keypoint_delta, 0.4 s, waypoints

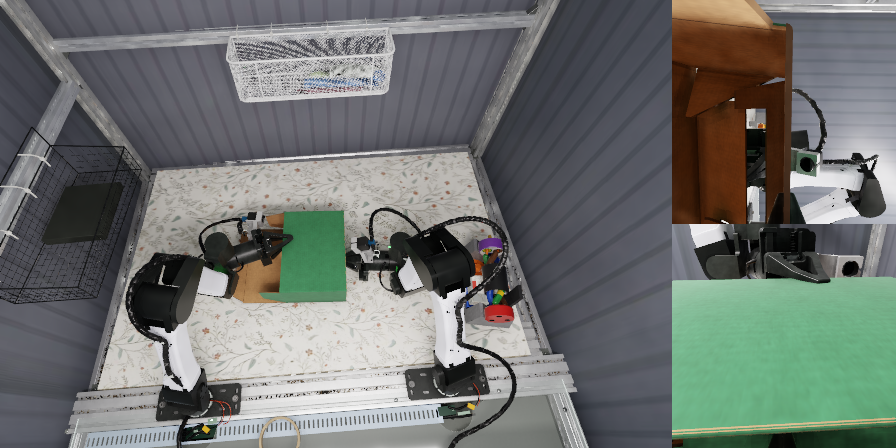R -11 895 411, -100 4 4, 4 1 100, 0. L -140 841 450, 93 1 36, 1 -100 0, 2. Camera 962, -1 86 51, 100 1 0

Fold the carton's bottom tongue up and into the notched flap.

R517493508500500516503500516 L500505501500512502499503500
